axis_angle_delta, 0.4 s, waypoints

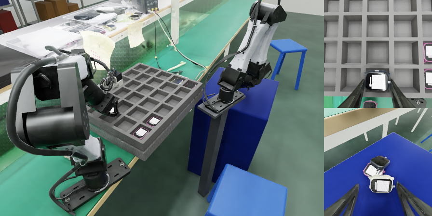R 119 -562 -65, 75 -27 -60, -36 -93 -3, 77. L 165 158 103, 13 -45 -88, -97 -25 -1, 51. Camera -402 403 581, 59 -51 -62, -65 -76 0

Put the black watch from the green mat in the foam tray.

right position: -0.1 -0.6 -0.8; rotation: 0.35 0.54 -0.76 1.9; gripper: 7.8
left position: -0.2 0.3 -0.8; rotation: 0.62 0.62 0.48 2.1; gripper: 4.0
